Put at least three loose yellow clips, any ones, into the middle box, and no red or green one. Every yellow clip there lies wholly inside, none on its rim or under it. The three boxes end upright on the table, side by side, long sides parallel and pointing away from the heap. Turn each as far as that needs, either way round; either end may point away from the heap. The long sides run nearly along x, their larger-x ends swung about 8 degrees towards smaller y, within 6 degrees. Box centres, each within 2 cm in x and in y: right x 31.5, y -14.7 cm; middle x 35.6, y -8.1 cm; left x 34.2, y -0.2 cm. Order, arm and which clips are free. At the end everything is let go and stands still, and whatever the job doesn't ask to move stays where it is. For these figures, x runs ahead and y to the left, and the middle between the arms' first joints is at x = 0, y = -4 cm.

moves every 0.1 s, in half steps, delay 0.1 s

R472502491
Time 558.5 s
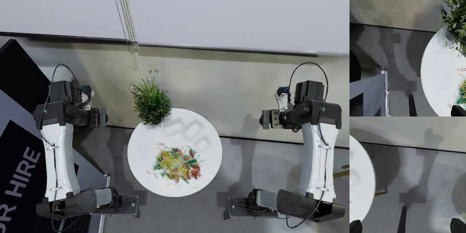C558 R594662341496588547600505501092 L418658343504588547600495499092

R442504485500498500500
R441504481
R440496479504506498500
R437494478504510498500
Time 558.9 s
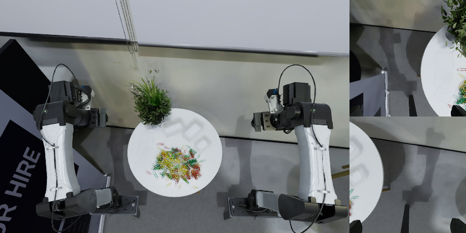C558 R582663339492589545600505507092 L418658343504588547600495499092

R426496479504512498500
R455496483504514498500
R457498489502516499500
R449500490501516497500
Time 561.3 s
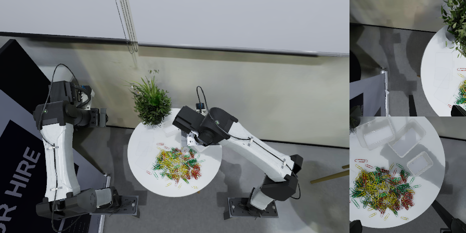C558 R520667327498591542600501502092 L418658343504588547600495499092

R481486502508508503500
R482486504507506501500
R479488503507506501500
R484490503507504501500
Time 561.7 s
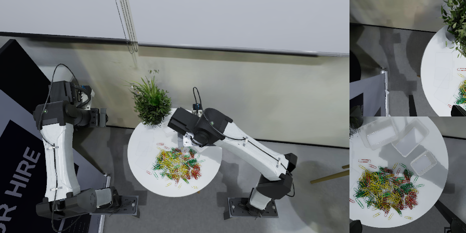C558 R517666326498590543600502501092 L418658343504588547600495499092

R488488503507504501500
R494486505507504501500
R496486506507504501500
R498488505506504499500
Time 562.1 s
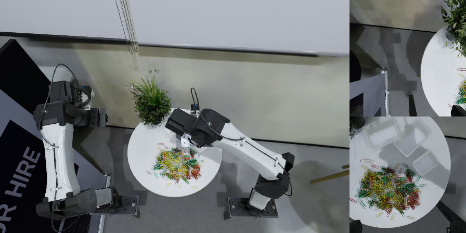C558 R516666326498590543600502501092 L418658343504588547600495499092

R498488505506504499500
R497490503506504499500
R499494503
R499496503
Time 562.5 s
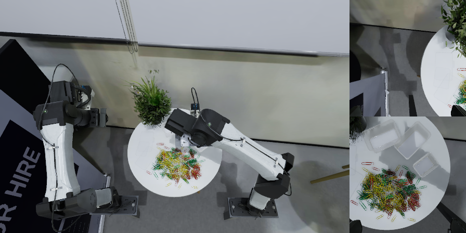C558 R516665327498589546600502500092 L418658343504588547600495499092

hold
hold
hold
hold
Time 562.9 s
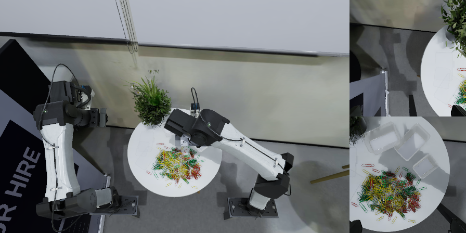C558 R516665327499589546600502499092 L418658343504588547600495499092

R498528510495506498460
R496556520487514495460
R497572523484518494460
R496588526480522494465
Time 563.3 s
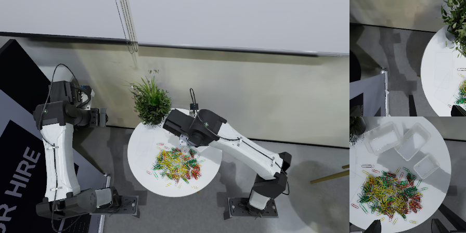C558 R514670329502590544600500496041 L418658343504588547600495499092

R496592526478526499478
R494592525478530504494
R495596522478532504500
R494598520476532505500
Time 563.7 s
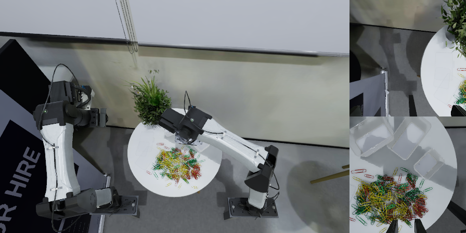C558 R512684334508593536598499481018 L418658343504588547600495499092

R494598520476532505500
R499572512482524504500
R499572512482524504500
R496576515481526507500
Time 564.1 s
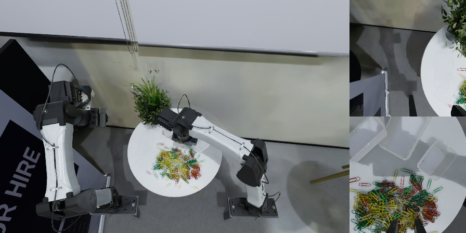C558 R510694337510595529595499470018 L418658343504588547600495499092

R497594521479530507500
R503578512479524503500
R503576507480522505500
R500574509484522508500
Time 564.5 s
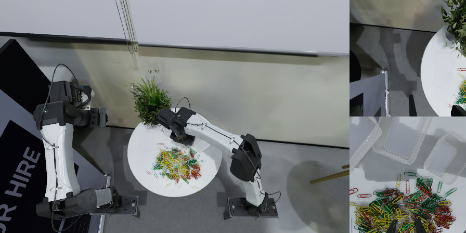C558 R507705341510597522591500458018 L418658343504588547600495499092

R501580513481522507500
R506578508479520503500
R507556501484514503500
R504544498489510505500
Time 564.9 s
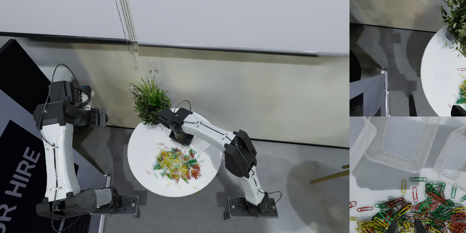C558 R506714343510598516587499451018 L418658343504588547600495499092

R501540497492508506500
R504542498491508504500
R507542497490506502500
R508540498490506502500
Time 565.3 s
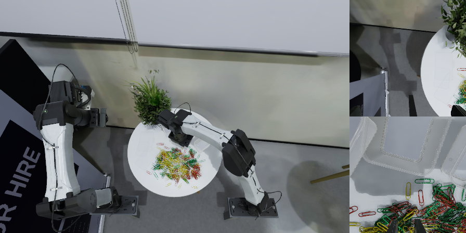C558 R504718344507599516586502450018 L418658343504588547600495499092

R508538498492506502500
R508536498493506503500
R508538498492506502500
R509534496490506502500
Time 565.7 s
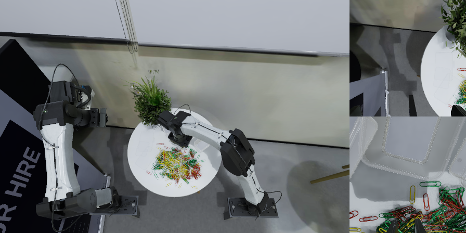C558 R503721344506599516586503449018 L418658343504588547600495499092

R512528497492504502500
R514524496491504500500
R514520496491504500500
R514518496491504500500
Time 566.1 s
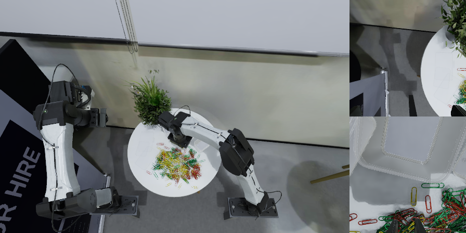C558 R503722344505599515585503448018 L418658343504588547600495499092

R514518496492504502500
R511516495494502501500
R505510496
hold
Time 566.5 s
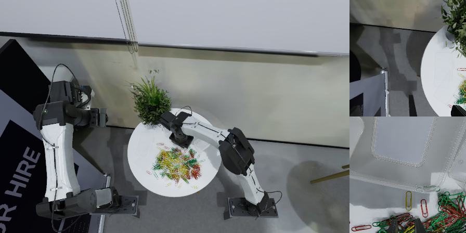C558 R505723344506599512585502447018 L418658343504588547600495499092

hold
hold
hold
hold
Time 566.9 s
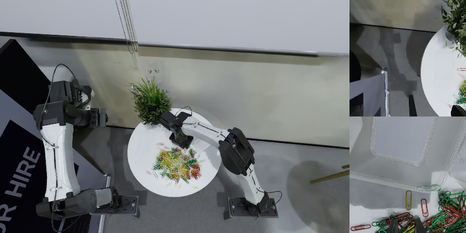C558 R505724344505599512585502447019 L418658343504588547600495499092

hold
R511516504498502496505
R516530506497502495505
R520538506496502495500
R520538504495502494500
R514526502497500495500
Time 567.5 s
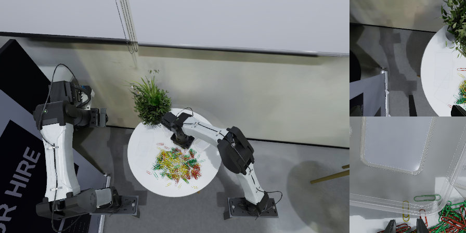C558 R507729345507599510583499445023 L418658343504588547600495499092

R505522502
R503520501
R503520501
R504516500
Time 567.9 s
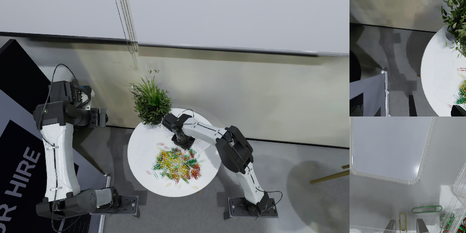C558 R508732345507599510583499445023 L418658343504588547600495499092

R500510500500498500500
R496508502503496501500
R495508503
R494508501
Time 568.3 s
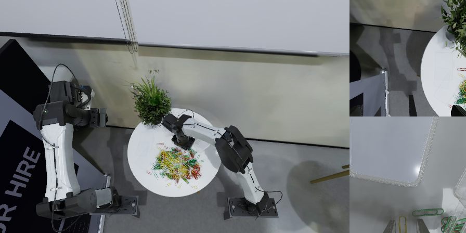C558 R508732345507599510583500445023 L418658343504588547600495499092

R492510502503496501500
R490510502
R490510502
R497508495
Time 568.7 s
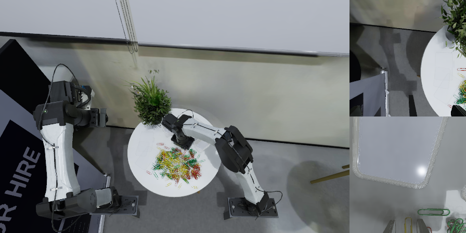C558 R506732346506599512583502445023 L418658343504588547600495499092

R497508495
R497508495
R497508495
R498508496
R499508498
R499508498
R499508498
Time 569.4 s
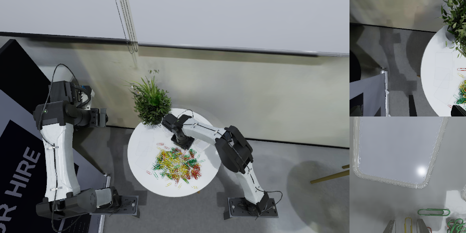C558 R507732346506599512584502445023 L418658343504588547600495499092

R499508498
R499506498
R499506498
R499506498
R500506500
R500506500
R499506498500500500477
R499506498500500500477
R506506493498500496494
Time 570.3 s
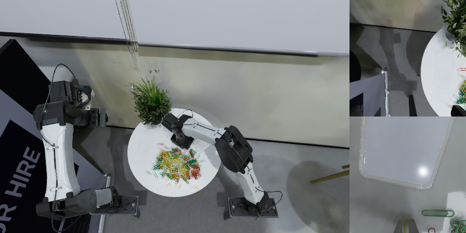C558 R506732347504599513584503446007 L418658343504588547600495499092

R506506493498500496494
R506506493498500496494
R501498502
R494488511
R490474516
R489460518
R491446513504500505494
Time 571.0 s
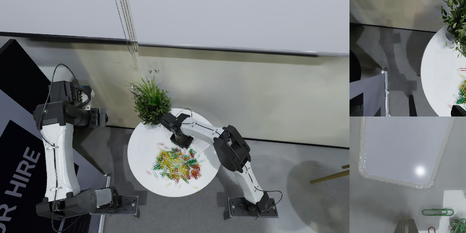C558 R506732346509599509584498446006 L418658343504588547600495499092

R490432511507500506495
R485434516509500509495
R481440520512500512495
R482446519512500512495
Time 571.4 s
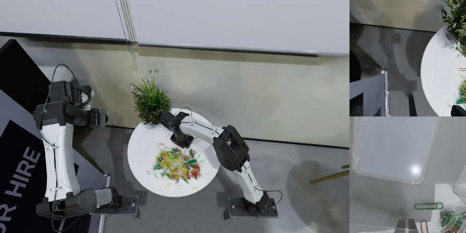C558 R507730346510599507584495446006 L418658343504588547600495499092

R484448518512500512495
R482448519512500512495
R484448518511500510495
R484448518512500512495
R488456512509500509495
R493468508505500506495
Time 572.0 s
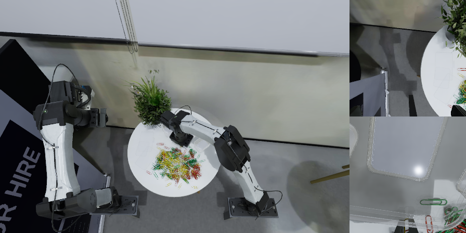C558 R505725348506599512584501446006 L418658343504588547600495499092

R498484505
hold
hold
hold
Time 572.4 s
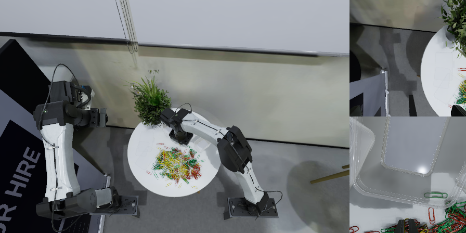C558 R504724348505599512584502446006 L418658343504588547600495499092

hold
R496492500503490501495
R490482498503480503495
R487470501506468504495
R484462503506458504495
R485464507505450502495
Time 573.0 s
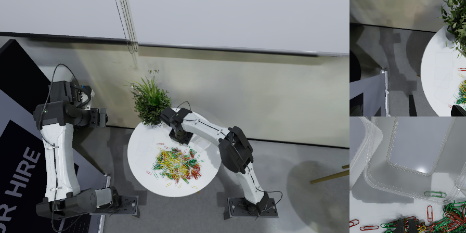C558 R504720348502599514590504456006 L418658343504588547600495499092

R488468508504446500495
R497470512504446500495
R505468520504448500495
R506466523504446500495
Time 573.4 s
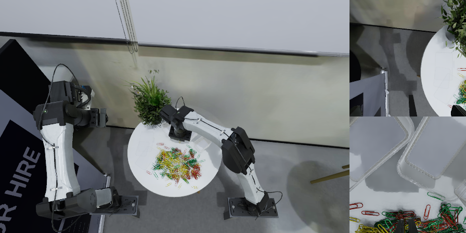C558 R504716350498599517599504485006 L418658343504588547600495499092

R509464524504446500495
R513468527503446501495
R513472529503444501495
R519482531501444502495
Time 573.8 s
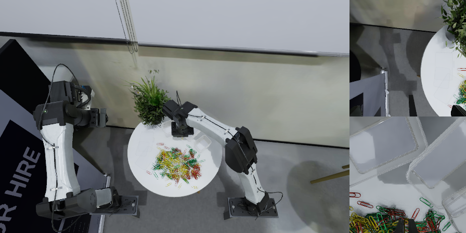C558 R507712354496598517600503508006 L418658343504588547600495499092

R524490533500444500495
R534508531497442499495
R540522530496442500495
R539536528494446501495
